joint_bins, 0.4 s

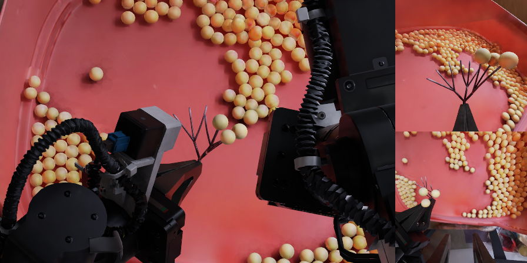R joints 12 85 80 -71 -6 23, 294 -148 176, 22 15 -96, -15 -97 -19, 27. L joints -40 95 32 37 5 -15, 318 -55 78, 63 -65 -43, -60 -76 27, 0. Camera 132 -74 792, 30 2 -95, 1 -100 -1

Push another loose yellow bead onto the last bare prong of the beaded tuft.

128 129 128 128 127 129 76 125 136 177 32 118 134 0
